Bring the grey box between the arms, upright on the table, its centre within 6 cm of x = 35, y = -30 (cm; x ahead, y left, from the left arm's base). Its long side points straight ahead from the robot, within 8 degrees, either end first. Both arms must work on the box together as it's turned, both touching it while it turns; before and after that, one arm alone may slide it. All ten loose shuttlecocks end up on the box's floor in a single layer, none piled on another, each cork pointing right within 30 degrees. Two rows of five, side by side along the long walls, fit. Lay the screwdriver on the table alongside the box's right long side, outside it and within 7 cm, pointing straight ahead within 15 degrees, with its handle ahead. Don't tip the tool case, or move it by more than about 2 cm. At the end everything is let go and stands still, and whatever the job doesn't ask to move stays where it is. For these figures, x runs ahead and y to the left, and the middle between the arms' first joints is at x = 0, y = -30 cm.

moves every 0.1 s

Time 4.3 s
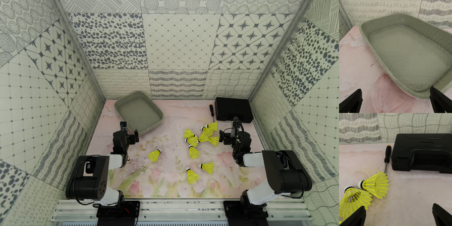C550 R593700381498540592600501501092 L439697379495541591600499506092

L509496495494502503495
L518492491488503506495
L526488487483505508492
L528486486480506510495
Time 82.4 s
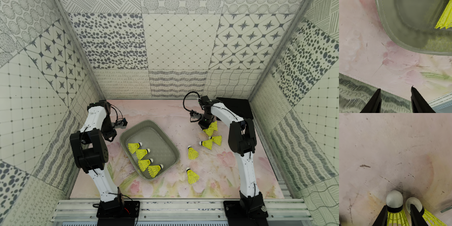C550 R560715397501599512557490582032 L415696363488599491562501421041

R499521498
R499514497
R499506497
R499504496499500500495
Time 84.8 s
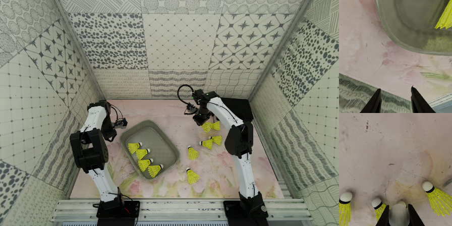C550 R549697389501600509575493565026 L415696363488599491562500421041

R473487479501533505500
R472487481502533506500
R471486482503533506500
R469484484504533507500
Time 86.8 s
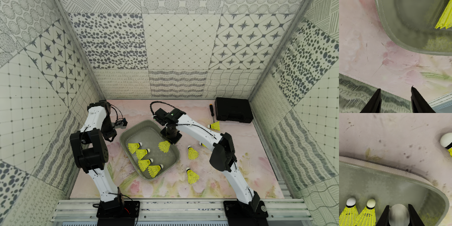C550 R502696358495599509575510435026 L415696363488599491562500421041

R473518482496531501500
R476528484495529500500
R484524490496522499500
R490525495497516498500
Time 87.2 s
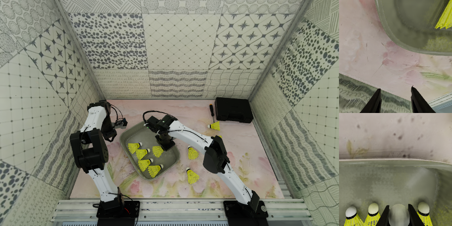C550 R496704352498600505558505419026 L415696363488599491562500421041

R492522499499511499500
R493515501500507500500
R494518501500505499500
R496520500499503498500
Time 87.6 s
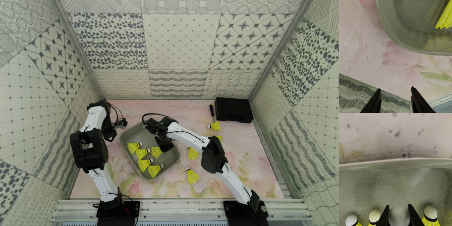C550 R494708353498600504553505415026 L415696363488599491562500421041

R498524499498502497500
R499520499498501497500
R499517499
R498514499
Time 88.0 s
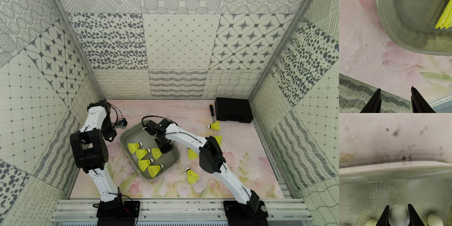C550 R494713353501600503552502415026 L415696363488599491562500421041

R498514499
R499515499499501498500
R499515499
R498514499
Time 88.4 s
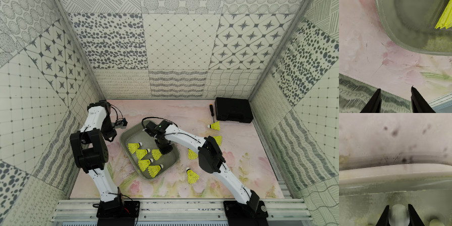C550 R494715353501600502552501415026 L415696363488599491562500421041

R498511499
R499509499
R499508499
R500507498
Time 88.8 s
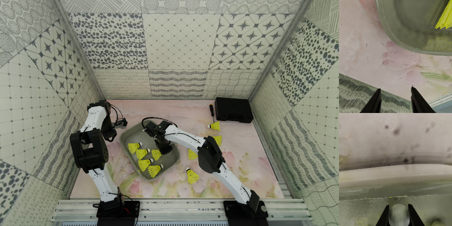C550 R494716353501600503552502415026 L415696363488599491562500421041

R500507498
R500507498
R500506498
R500504499
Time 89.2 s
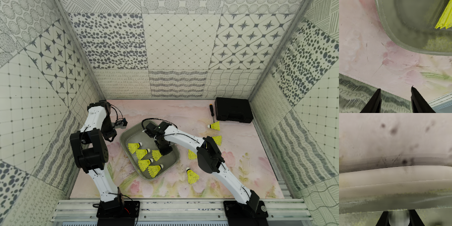C550 R494718352502600502552500414026 L415696363488599491562500421041

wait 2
R499498501
hold
R499498501
R500498501
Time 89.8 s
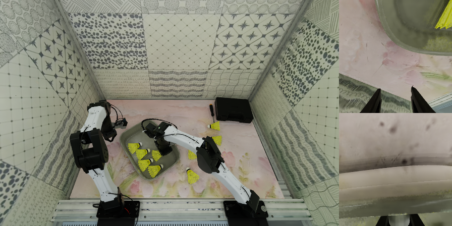C550 R494718352502600502552500414026 L415696363488599491562500421041

R500498501
hold
hold
hold
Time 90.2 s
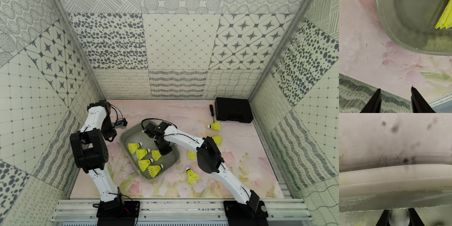C550 R494718352502600502552501414026 L415696363488599491562500421041

hold
hold
R501500500500500499514
R501500500500500499511
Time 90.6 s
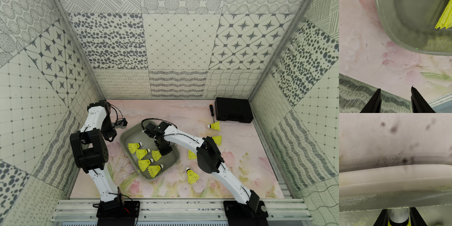C550 R494718352502600502552501414034 L415696363488599491562500421041

R500500500500500499506
hold
hold
hold
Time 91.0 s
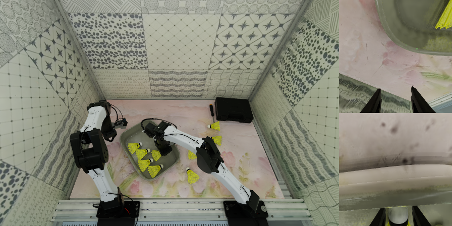C550 R494718352503600502552500414037 L415696363488599491562500421041

R500488500501500502500 L515500499501496500500
R500476500502500503500 L530500499502492499500
R500468500503500504500 L539500498502490499500
R501454500504500506500 L542497499505487499500
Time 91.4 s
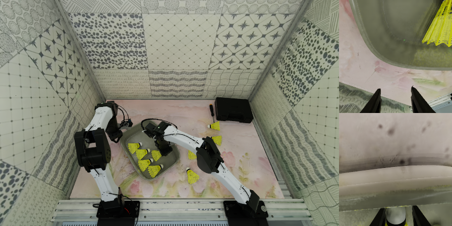C550 R495717352504600501552499414037 L424698362488599488564499423041

R500440501506499508500 L542493499507484499500
R500430502507499510500 L543491499508482499500
R500442502506499508500 L530489502508485499500
R512452501505496507500 L531490502508484498500
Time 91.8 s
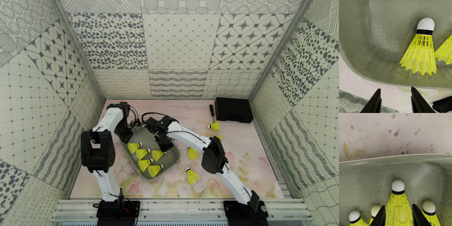C550 R495703352498600506552506415037 L437698361488599489571501430041

R525461500503492504500 L534491501507483498500
R535462500503489504500 L541492500507483498500
R522465506504491506500 L533491501507487497500
R525474508504489506500 L533491500507486497500
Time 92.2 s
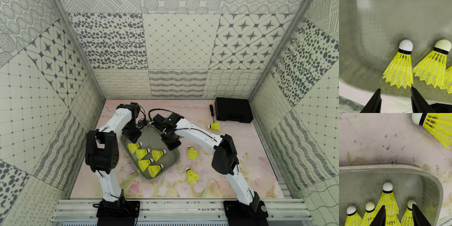C550 R504696351498600506558506418037 L448698361489599491578503438041

R529484506504487505500 L534491500507484497500
R539491502502484503500 L540491501507483497500
R526487505503487505500 L533491501507487497500
R524484508504487506500 L533491503507485497500
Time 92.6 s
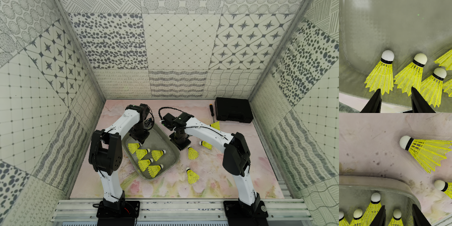C550 R517696351500600504566503425037 L459698359490599492584504446041

R526486506504485506500 L534491504507484497500
R536490502502483504500 L541491505507482497500
R525488503503487505500 L534492506507487497500
R525488505503487506500 L534494506506486497500
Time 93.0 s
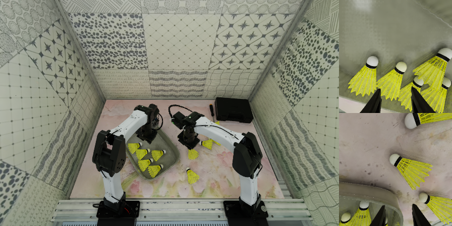C550 R528696351501600504574502433037 L471697359492600496589505456041

R528490504503485506500 L535497505504484497500
R536491501502483505500 L542497506505483497500
R526489503503486505500 L533497505504486497500
R526489504503486505500 L534496503504486497500
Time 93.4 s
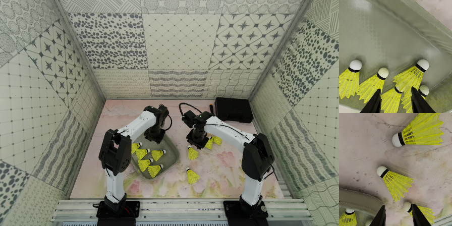C550 R539696352501600503581501441037 L482697359493600497594505466041

R528492503503484505500 L535496505504484497500
R537494501502482504500 L542496505504483497500
R527492503503486504500 L532496503503487497500
R526491503504485505500 L532496500502487498500
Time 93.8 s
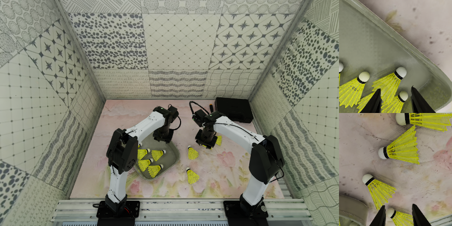C550 R551696352502600502587499451037 L494697359496600499597504476041

R528493502503484504500 L533496501502485498500
R537494500502482503500 L540496503503483497500
R527493503503486504500 L531497501502487498500
R526493501503485504500 L531497499502487498500
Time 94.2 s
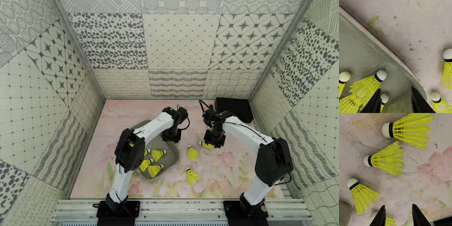C550 R562696352502600501592498461037 L505697359498600501599503487041

R529494501503483504500 L532497500502485498500
R537495500503482503500 L539497501502484498500
R528494502504486504500 L530498500502487499500
R526494502504484503504 L530499499501487499500
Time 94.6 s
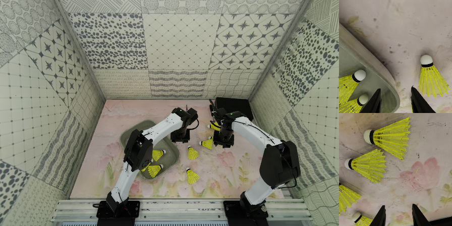C550 R574697352503600499596497472037 L517697359500600503600501497041

R528495502504483503500 L528500499501485499500
R532496502503483503500 L533499502502485499500
R529496502503486503500 L528500499501488499500
R521495502504486503500 L521503498501489500500
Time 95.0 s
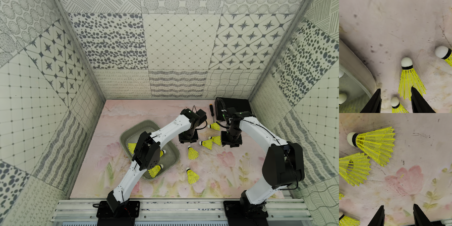C550 R584697352503600498598497483040 L528698359502600504600498508041

R517495501504487503500 L513504499500490501500
R515495501504489503500 L512504501501491500500
R513494502504491503500 L511504502501492500500
R510495501504492503500 L509503501501494500500
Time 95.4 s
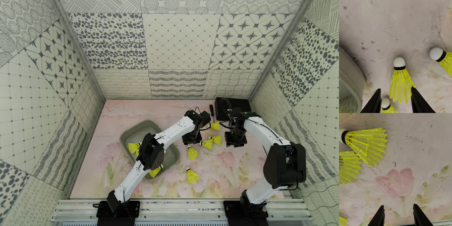C550 R590697352503600498600497491040 L532700358501600504599498515041

R508495501504493503500 L508502502501494500500
R507495501504494503500 L507502502501495501500
R507495501504494502500 L507502501501495501500
R507495501504494502500 L507502501501496501500
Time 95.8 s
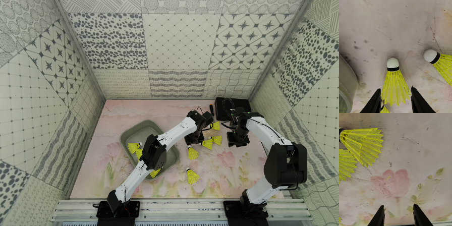C550 R593697352503600497600497496040 L536701359502600504598497518041

R505495501505495502500 L504502500501497501500
R503495501505497502500 L501500501501497501500
R501495501505498502500 L499500502501498501500
R500495502505498502500 L498499502
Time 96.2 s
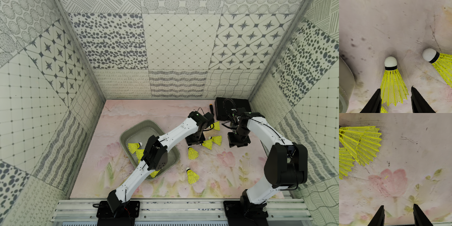C550 R594698352503600497600497498040 L537702358502600504598497519041

R500494502505499502500 L499499503
R500494502505499502500 L499499503
R500495502504499502500 L499499503
R499497502503499502500 L499500502
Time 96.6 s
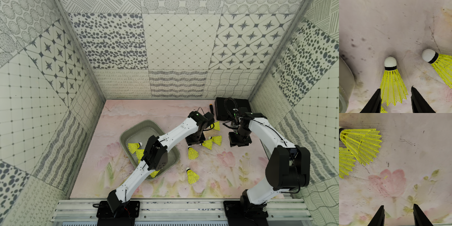C550 R594696352503600501600497499040 L537701358502600505598497520041

R498500501 L498500502
R498501501 L499501501
R498500500
hold
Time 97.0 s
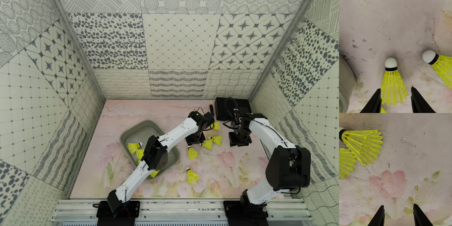C550 R594696352502600502600498500040 L536701359501600505598498520041

hold
hold
hold
L495514502500496501500
L492526503500494502500
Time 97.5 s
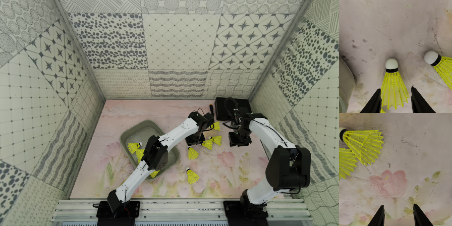C550 R594696352502600502600498500040 L535705358498600503598501521041

L492525504500493502500
L500511508504495497500
L506503511506497494500
L504505509505498495500
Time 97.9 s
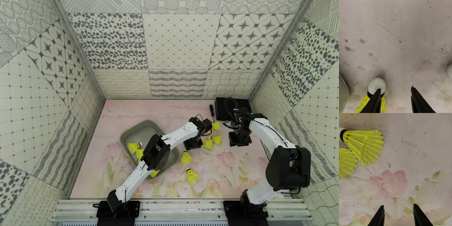C550 R594696352502600502600498500040 L534713357496600502597504525041

L503506508504498496500
L502506507503499497500
L499507505
L500504506
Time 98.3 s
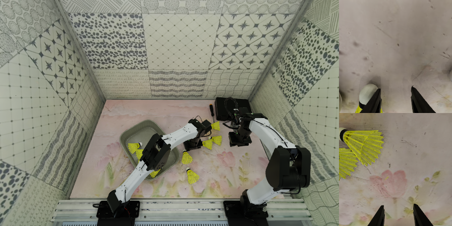C550 R594696352502600502600498500040 L534717358497600504597502525041

L500504506
L500502506
L500502506
L500503506
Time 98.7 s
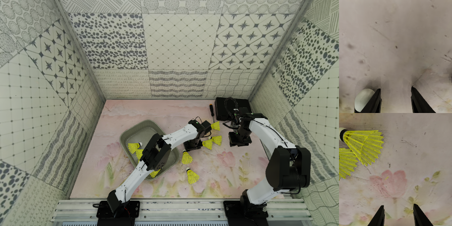C550 R594696352502600502600498500040 L535718358498600504597501525041

L498505505
L498503504501499499495
L498501505501499499495
L497501504501499499493
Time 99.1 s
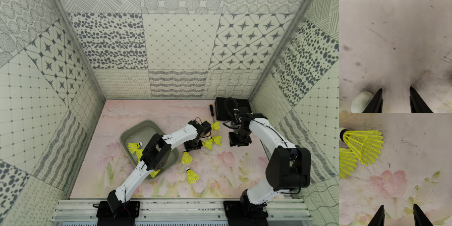C550 R594696352502600502600498500040 L535719358498600505597500525036

L496501504
L496501503
L496501503
L496501503
L496501503
L496501503500499500495
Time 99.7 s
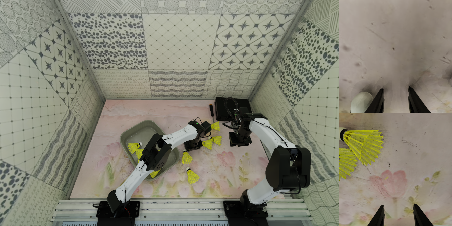C550 R594696352502600501600498500040 L535719358499600505597500525032

L496501503500499500495
L496501503500499500492
L497501503500499500492
L497501502500499500492
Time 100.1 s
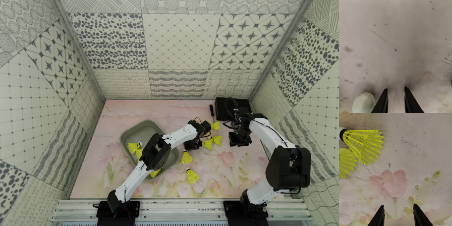C550 R594696352502600501600498500040 L535719358499600505597500526022

L498501502500500500492
L499501502500500500492
L499501502500500500493
L500501501500500500494
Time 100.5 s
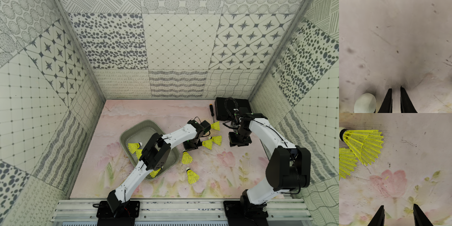C550 R594696352502600501600498500040 L534719359499600505597500526010

L500501501500500500495
L501501501500500500495
L501501500500501500495
hold
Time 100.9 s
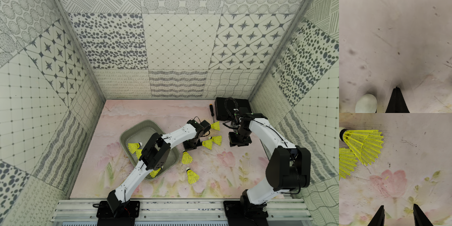C550 R594696352502600501600498500040 L534719359498600505596500526000

L502501499
hold
L502501500500500500506
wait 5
L500486499499503500514
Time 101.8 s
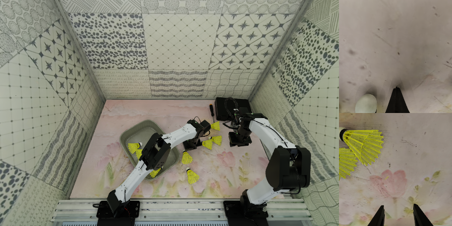C550 R594696352502600501600498500040 L534719359498600505596500526002

L499472499497505500513
L493456493494509500527
L486446485490512500519
L477454478487513501519
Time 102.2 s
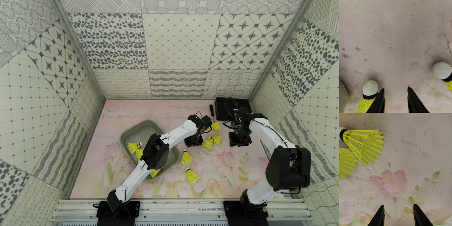C550 R594696352502600501600498500040 L535709360500600503598499519033

L473463475486513501510
L478474478489509501505
L486475483493506499500
L493474488497504497500
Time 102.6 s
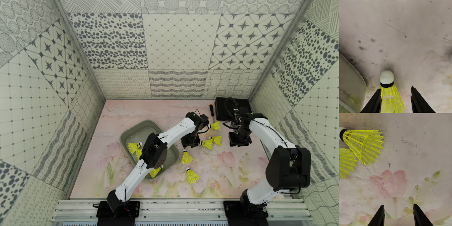C550 R594696352502600501600498500040 L530708356496600493599505512040

L496474491499503496500
L497474493499502496500
L498474494500501496500
L498476495500501496500
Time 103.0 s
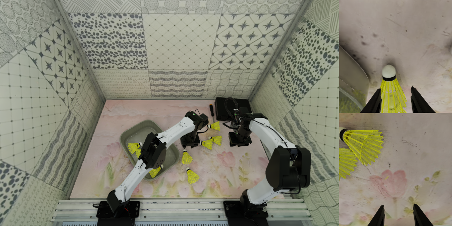C550 R594696352502600501600498500040 L529705355497600492599503510040

L498482497
L498492498
L498502499
L499507500
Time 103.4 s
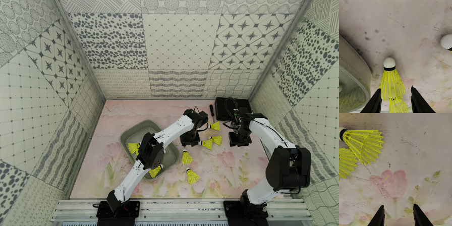C550 R594696352502600501600498500040 L529700354500600493600500509040

L499506501
L500505501
L500505501
L501505501
L501505500
L501505501
L501505501
L501504500
L501503501
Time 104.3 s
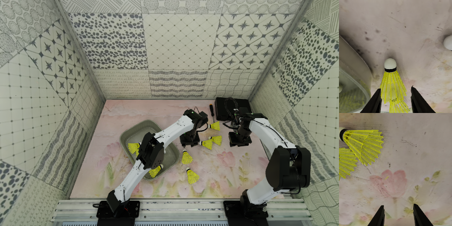C550 R594696352502600501600498500040 L529701354499600492600502509040

hold
hold
L501498501
L500498500
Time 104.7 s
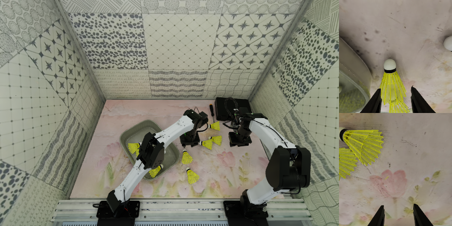C550 R594696352502600501600498500040 L529702354499600492600502509040

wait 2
L497513499503500504500
L495524498505500508500
L493529498507500510500
L497521501509499507500
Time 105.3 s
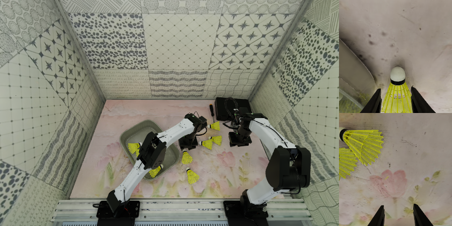C550 R594696352502600501600498500040 L525710353490599492599510509040

L501516502509499505500
L502511503509499504500
L501508503508499503500
L500508502507499503500
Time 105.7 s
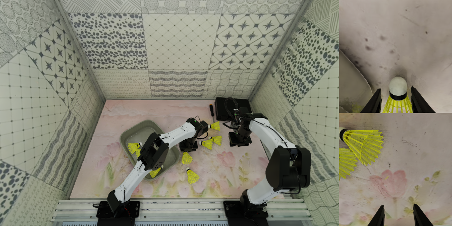C550 R594696352502600501600498500040 L525715353486599497598515510040

L500507501505499503500
L500505500505499503500
L500506500505499503500
L499509498504500504500
